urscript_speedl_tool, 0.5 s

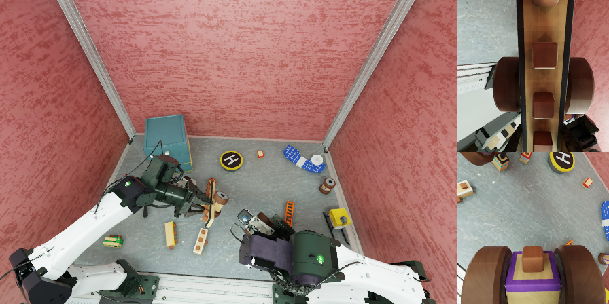R 106 601 197, -12 78 62, 67 -39 63, 75. L -62 608 278, 85 52 -7, 49 -74 47, 31. Camera 896, 1 77 64, 100 -1 0

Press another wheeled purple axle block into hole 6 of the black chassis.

speedl(in_tool([0.054, -0.072, 0.030, -0.29, 0.06, -0.29]), a=5) # right
rq_move(164) # right
speedl(in_tool([0.000, 0.000, 0.000, 0.00, 0.00, 0.00]), a=5) # left
rq_move(255) # left
